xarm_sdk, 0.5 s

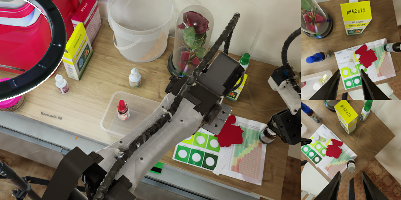R 281 -225 111, 40 12 -91, 29 -96 0, 48. L 338 -74 85, 30 -29 -91, -66 -75 2, 47. Camera 40 107 777, 45 -8 -89, -17 -99 0
right.set_servo_cartesian([281.2, -225.3, 110.9, -179.9, -24.7, 16.6])
right.set_gripper_position(436)
left.set_servo_cartesian([338.0, -74.5, 85.1, 178.8, -24.4, -41.1])
left.set_gripper_position(430)

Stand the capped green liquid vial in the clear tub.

right.set_servo_cartesian([281.2, -225.3, 110.7, -179.9, -24.7, 16.6])
left.set_servo_cartesian([339.7, -81.9, 87.3, 180.0, -25.0, -41.3])
left.set_gripper_position(434)
